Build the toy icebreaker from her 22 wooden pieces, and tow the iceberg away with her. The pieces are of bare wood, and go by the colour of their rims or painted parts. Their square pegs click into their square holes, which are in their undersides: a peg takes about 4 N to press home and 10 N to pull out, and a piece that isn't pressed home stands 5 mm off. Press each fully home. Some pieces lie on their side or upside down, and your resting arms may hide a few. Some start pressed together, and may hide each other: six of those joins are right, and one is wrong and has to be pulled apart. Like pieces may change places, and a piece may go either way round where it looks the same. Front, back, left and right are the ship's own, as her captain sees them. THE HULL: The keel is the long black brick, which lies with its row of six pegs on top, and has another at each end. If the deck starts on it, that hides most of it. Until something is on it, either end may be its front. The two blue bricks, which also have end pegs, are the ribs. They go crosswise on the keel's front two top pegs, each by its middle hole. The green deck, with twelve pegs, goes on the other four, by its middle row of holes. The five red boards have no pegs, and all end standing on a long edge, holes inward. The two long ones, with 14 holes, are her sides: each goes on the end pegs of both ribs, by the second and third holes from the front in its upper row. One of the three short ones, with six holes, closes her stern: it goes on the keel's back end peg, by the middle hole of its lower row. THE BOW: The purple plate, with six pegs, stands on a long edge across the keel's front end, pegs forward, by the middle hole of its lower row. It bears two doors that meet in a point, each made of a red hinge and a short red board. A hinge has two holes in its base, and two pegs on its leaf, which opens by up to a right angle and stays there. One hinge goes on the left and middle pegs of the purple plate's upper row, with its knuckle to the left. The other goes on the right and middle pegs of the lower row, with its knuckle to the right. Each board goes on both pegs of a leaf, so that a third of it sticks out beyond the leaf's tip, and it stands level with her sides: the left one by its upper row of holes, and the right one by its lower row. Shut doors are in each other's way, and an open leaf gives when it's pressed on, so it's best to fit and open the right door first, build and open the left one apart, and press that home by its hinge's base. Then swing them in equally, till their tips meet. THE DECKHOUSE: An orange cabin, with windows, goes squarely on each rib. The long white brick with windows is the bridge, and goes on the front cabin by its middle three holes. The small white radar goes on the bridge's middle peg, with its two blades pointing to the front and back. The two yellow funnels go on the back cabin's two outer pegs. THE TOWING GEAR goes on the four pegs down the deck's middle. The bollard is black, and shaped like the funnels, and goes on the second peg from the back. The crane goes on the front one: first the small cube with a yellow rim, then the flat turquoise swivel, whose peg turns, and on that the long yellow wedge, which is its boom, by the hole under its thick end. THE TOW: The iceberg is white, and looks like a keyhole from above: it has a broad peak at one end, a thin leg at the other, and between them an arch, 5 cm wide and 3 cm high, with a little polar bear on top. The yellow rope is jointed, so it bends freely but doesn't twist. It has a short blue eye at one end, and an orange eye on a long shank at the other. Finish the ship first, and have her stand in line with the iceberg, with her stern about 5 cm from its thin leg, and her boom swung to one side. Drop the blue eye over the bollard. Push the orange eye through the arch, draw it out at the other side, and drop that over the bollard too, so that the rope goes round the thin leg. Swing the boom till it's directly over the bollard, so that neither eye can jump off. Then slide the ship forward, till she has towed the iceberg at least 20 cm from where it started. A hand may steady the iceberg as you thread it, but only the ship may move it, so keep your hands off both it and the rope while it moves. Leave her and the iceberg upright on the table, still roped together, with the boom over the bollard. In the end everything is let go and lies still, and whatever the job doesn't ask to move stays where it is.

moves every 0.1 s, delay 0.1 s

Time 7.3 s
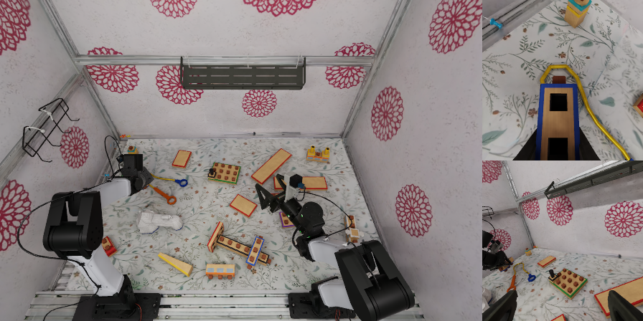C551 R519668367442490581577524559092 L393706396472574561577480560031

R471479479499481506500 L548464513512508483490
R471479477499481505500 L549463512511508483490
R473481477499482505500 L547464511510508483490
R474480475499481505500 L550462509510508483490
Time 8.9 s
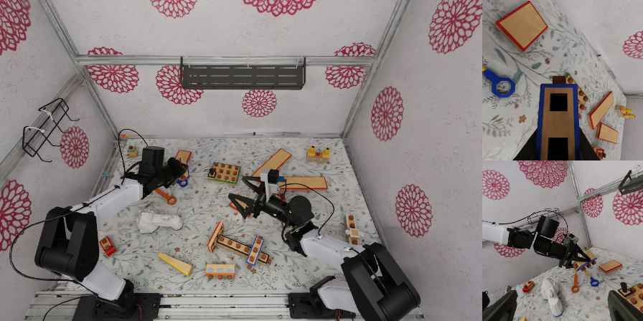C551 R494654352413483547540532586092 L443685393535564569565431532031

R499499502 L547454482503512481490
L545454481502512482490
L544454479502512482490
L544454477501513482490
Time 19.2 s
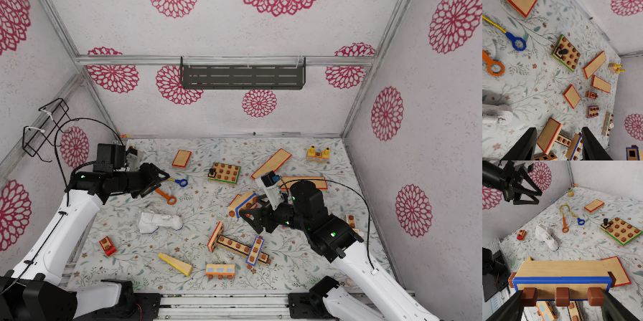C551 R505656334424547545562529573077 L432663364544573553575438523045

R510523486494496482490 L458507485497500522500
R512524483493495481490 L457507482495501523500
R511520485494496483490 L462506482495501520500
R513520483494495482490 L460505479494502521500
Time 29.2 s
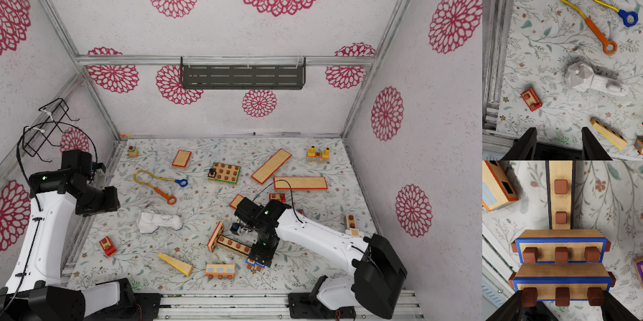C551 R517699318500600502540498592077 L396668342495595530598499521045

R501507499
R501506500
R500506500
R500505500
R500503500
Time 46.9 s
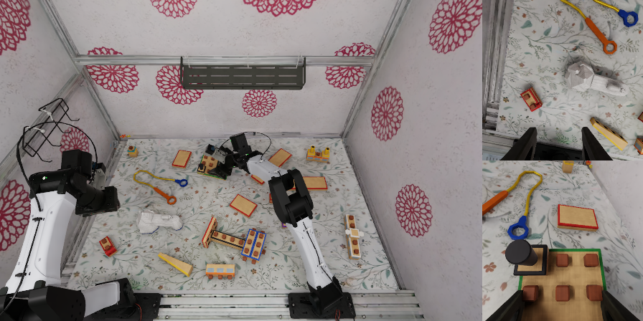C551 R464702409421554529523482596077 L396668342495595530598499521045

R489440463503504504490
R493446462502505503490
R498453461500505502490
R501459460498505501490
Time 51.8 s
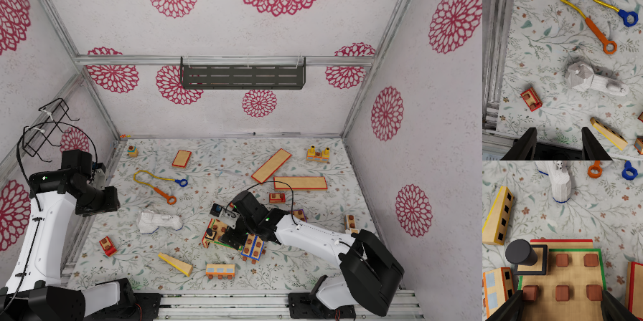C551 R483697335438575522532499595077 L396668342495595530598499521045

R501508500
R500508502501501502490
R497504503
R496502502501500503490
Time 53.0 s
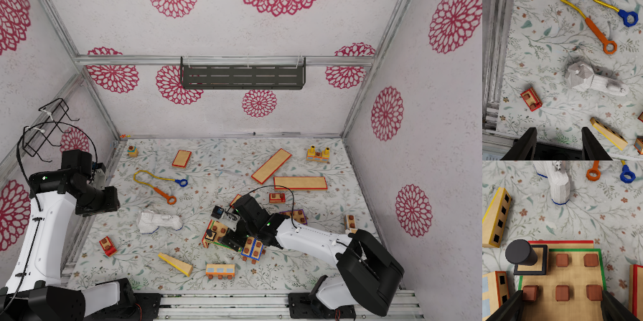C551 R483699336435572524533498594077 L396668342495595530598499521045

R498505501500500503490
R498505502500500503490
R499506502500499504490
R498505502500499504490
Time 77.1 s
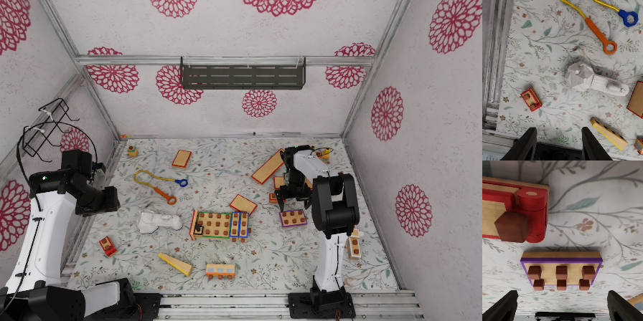C551 R548711360505596472599499514091 L396668342495595530598499521045

R498512504
R498512504
R499513504
R499513503
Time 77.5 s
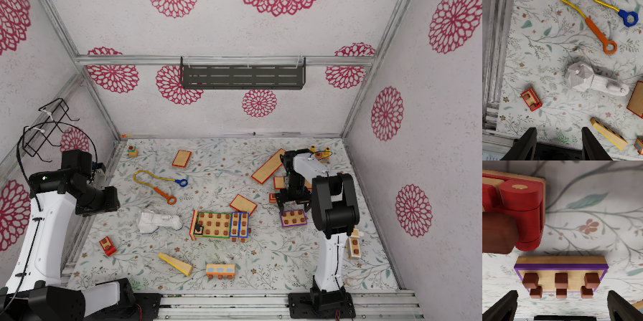C551 R548714359505596472599499514091 L396668342495595530598499521045

R498511504
R498508505
R498505506
R498504505
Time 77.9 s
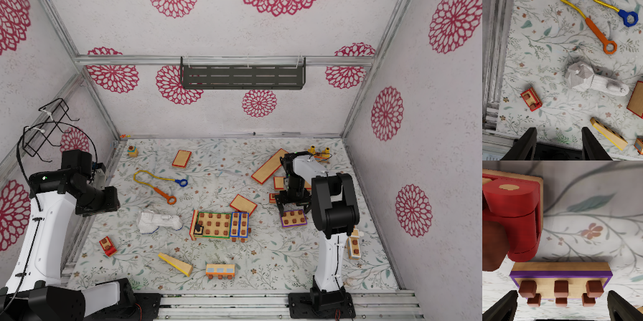C551 R548715359505596473599499514091 L396668342495595530598499521045

R498504504
R499504504
R499504503
R499503502
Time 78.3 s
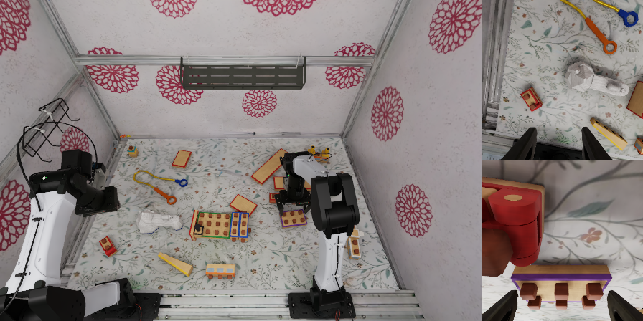C551 R548716360504596474599499514091 L396668342495595530598499521045

R499502500
hold
hold
R500500500500500500460
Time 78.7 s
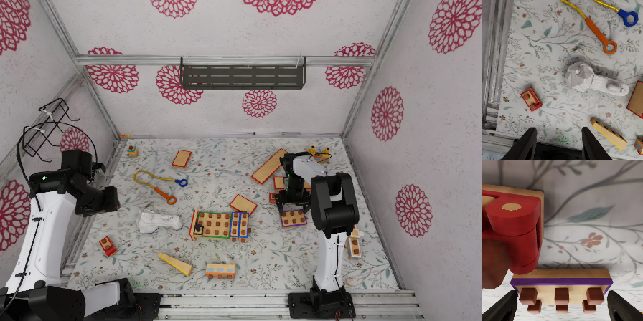C551 R547717360504597474599499513091 L396668342495595530598499521045

R500500500500500500460
R500500500500500500460
R500499499499500500460
R500499500500500500460
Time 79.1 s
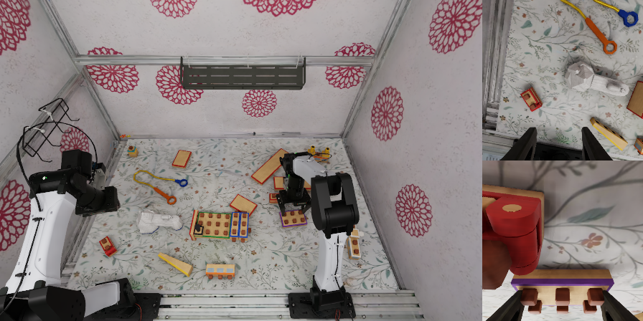C551 R547717361504597474599499513077 L396668342495595530598499521045

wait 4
R500485500
R499471500500499501490
R494465499501496507490
R489464497503493514490
R485470493505490519490
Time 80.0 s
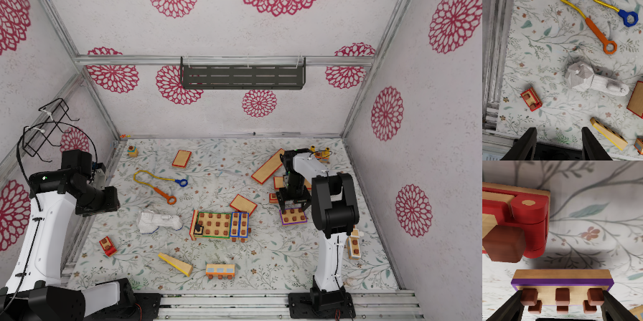C551 R546713361502596474599502514077 L396668342495595530598499521045

R482474493507488522490
R481479493508486523490
R481483495509486524490
R480483499512486525490
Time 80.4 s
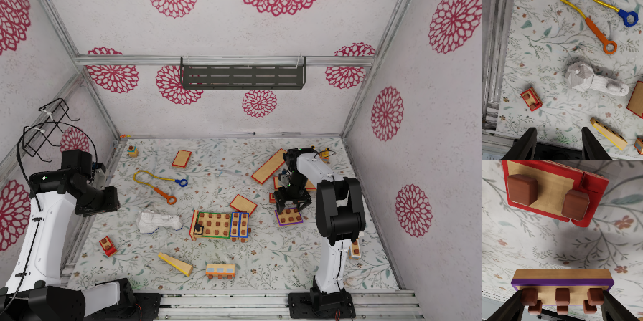C551 R541708358487596475595519524077 L396668342495595530598499521045

R479481501514485525490
R478478503516485525490
R478477504518485525490
R479477504519485525490
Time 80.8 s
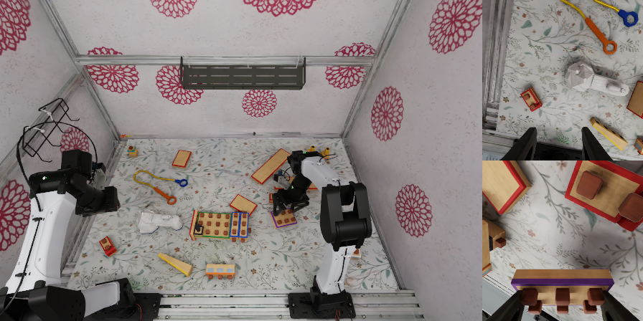C551 R536705356469593479586536537077 L396668342495595530598499521045

R480476503520486525490
R480475504521486525490
R480474504521486525490
R480472504523486524490
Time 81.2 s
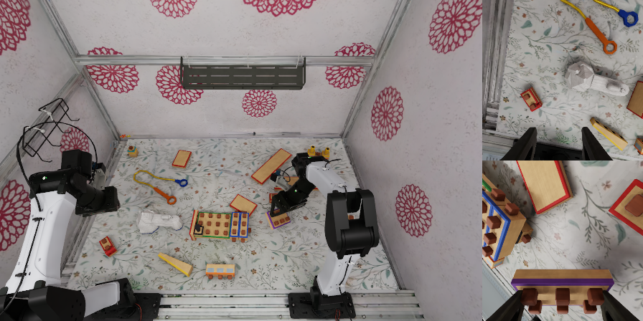C551 R531702354453587485572548551077 L396668342495595530598499521045

R481471504523486524490
R482471503524487523490
R483470503525487523490
R484476503526487523490
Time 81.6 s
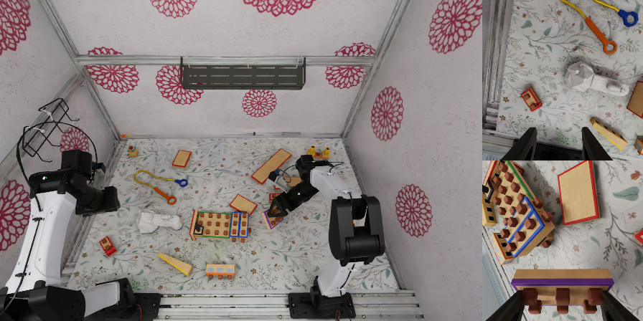C551 R526697353437577492553551567077 L396668342495595530598499521045

R484481503527488523490
R485485504527488523490
R486486504528489522490
R487487505530489522490
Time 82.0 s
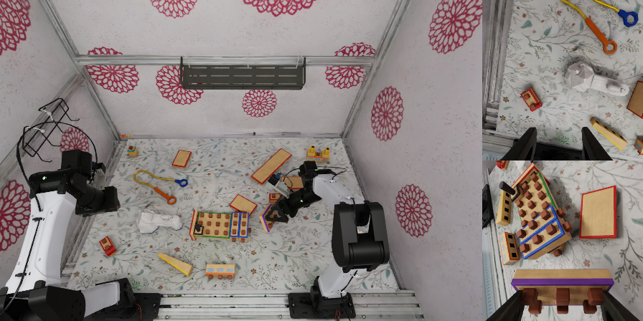C551 R523697351426567495539548578077 L396668342495595530598499521045

R488488504531490522490
R490492503532490522490
R491495502533491522490
R492496499534491522490
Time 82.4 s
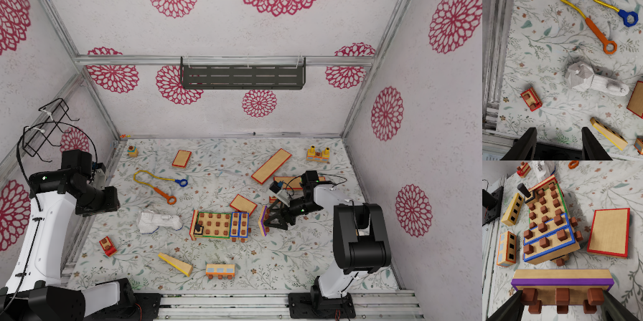C551 R520701348415552500523537590077 L396668342495595530598499521045

R492496497534492521490
R492495494535492521490
R493495494533493520490
R495491498528495516490
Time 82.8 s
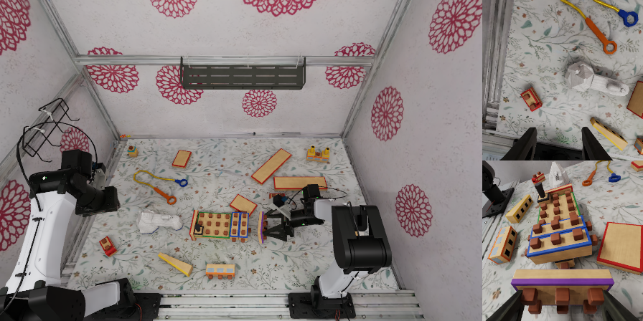C551 R518706343407538504512519597077 L396668342495595530598499521045

R495490504523496512490
R494492506518497510490
R493495505513498508490
R494498504509499506490
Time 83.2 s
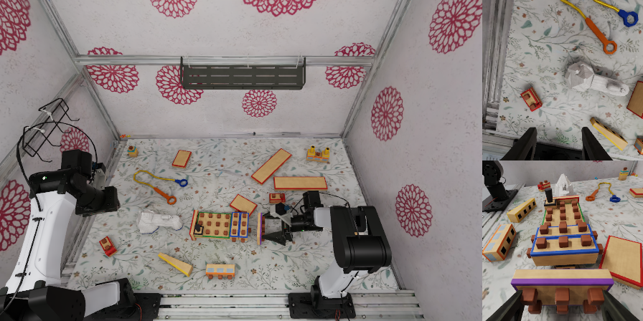C551 R517707342405531507509506599077 L396668342495595530598499521045

R495495505507499505490
R494494505506499505490
R494496503505499505490
R493497501504498505490
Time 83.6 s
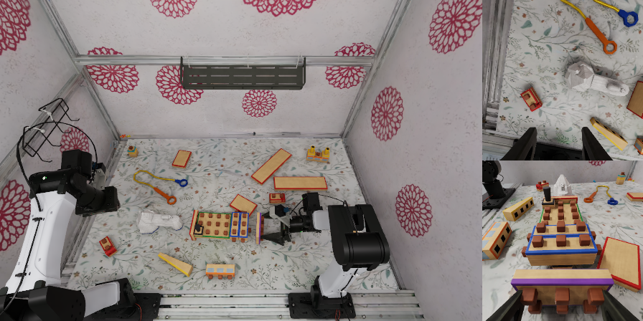C551 R516708343405530508509503600077 L396668342495595530598499521045

R494497502504498504490
R494496502504498504490
R495496502504499504490
R496495501504499504490
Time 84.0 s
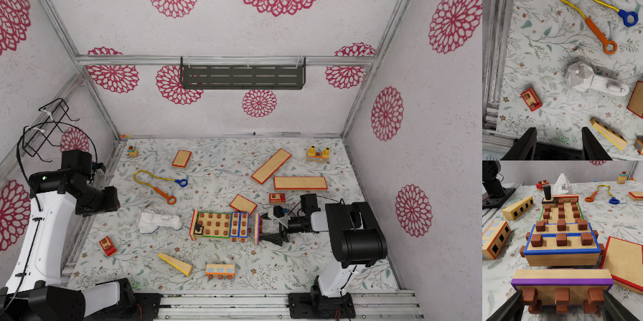C551 R515709343405529508509503600077 L396668342495595530598499521045

R497495501503499504490
R497495501503499503490
R497495500502498503490
R498495500502498503490
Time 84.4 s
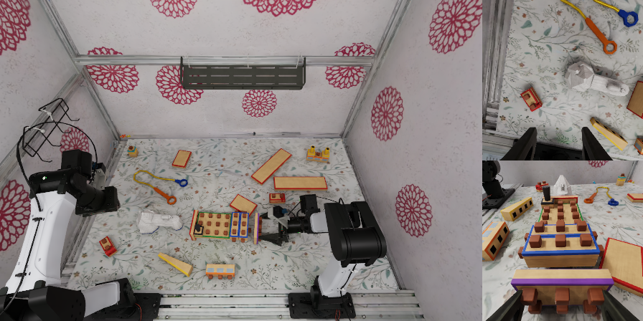C551 R514709344404528508509502600077 L396668342495595530598499521045

R498495500502498503490
R498494500503499502490
R498495501503499502490
R499495500503499502490
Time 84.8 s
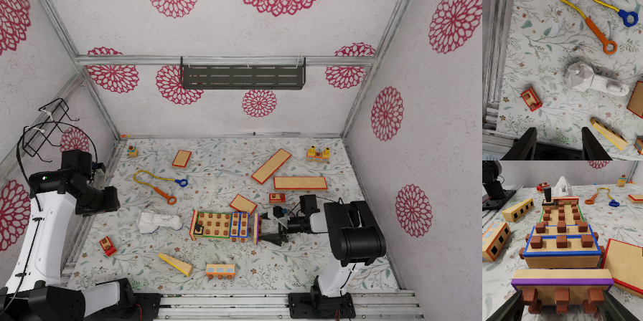C551 R514709343404527508509502600077 L396668342495595530598499521045

R500496500
R500497500
hold
hold
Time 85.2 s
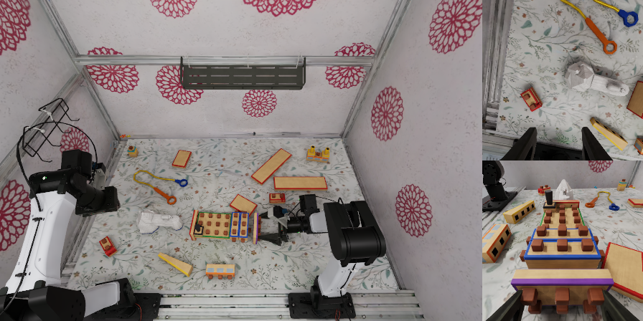C551 R514708344404525507508501600077 L396668342495595530598499521045

hold
hold
R500501500
R499503501500500499490
R498504501
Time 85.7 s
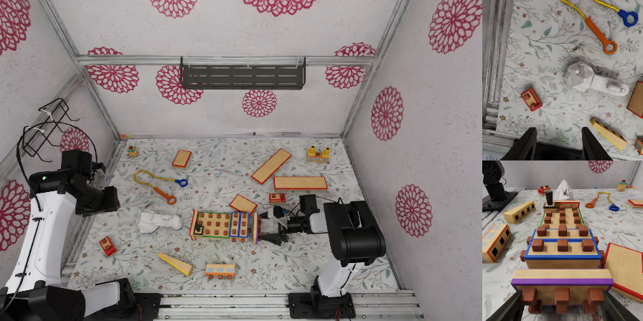C551 R514708343404525507508500600077 L396668342495595530598499521045

R498504501
R497505501
R497506500
R497507500
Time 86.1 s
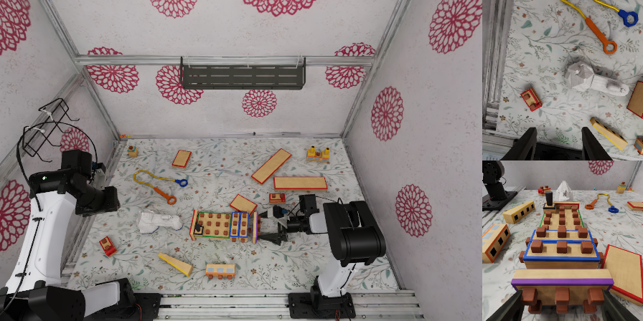C551 R513708344403525507507498600077 L396668342495595530598499521045

R498507500
R498507501497501499490
R498507500497501499490
R497507500497500499490
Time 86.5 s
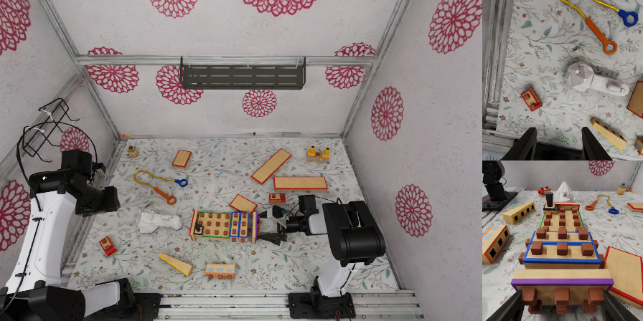C551 R512708344403524507507498600077 L396668342495595530598499521045

R497507500497500498490
R497507501497501498490
R497506502497501498490
R496506502498501498490
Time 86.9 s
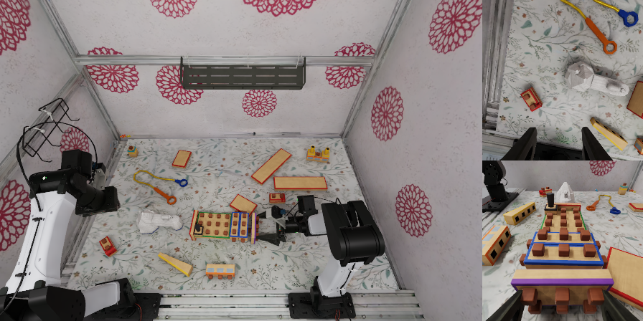C551 R512708343403524507507499600077 L396668342495595530598499521045

R495506502
R495506501
R495507501
R496507501
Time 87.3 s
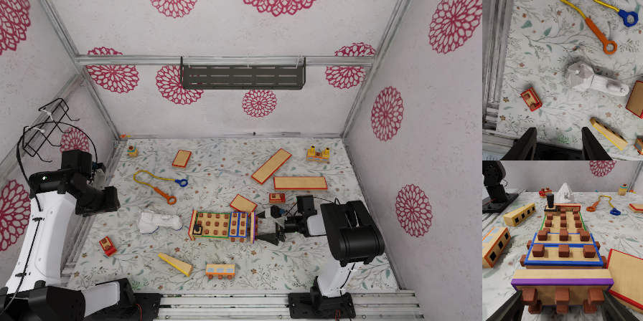C551 R511708343403524507507499600077 L396668342495595530598499521045

R497507501
R498507502498501498490
R498508502498501498490
R498508501498501498490
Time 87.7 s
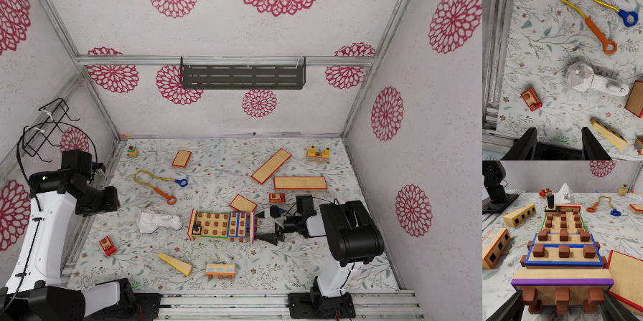C551 R510707344403523507506499600077 L396668342495595530598499521045

R499507501
R500505501
R501503501
R501502501
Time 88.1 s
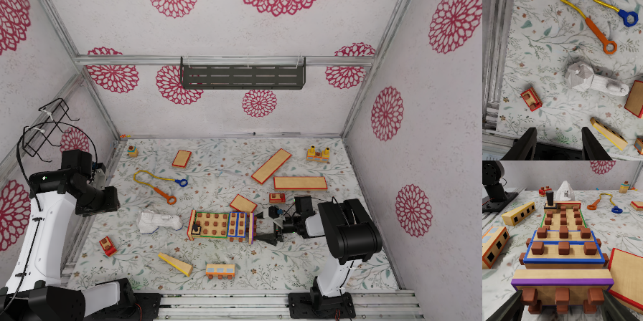C551 R510709344403525507507500600077 L396668342495595530598499521045

hold
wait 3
R502500501
R503501502
R503501502
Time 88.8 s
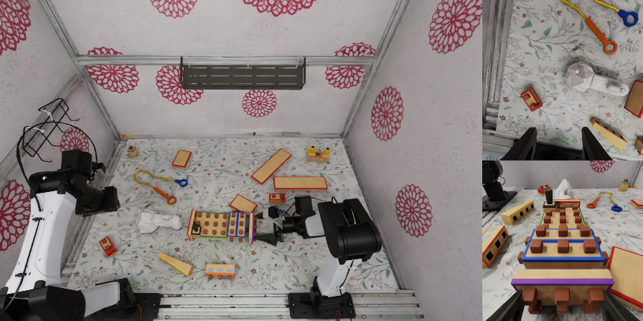C551 R510710344404526507507501600077 L396668342495595530598499521045

R502501502
R502501502
R502500502
R502500502
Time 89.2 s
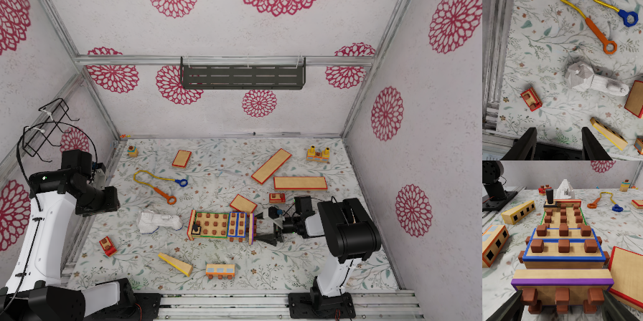C551 R510710343403525506507500600077 L396668342495595530598499521045

R502500502
R502500502
R501500502
R501500502
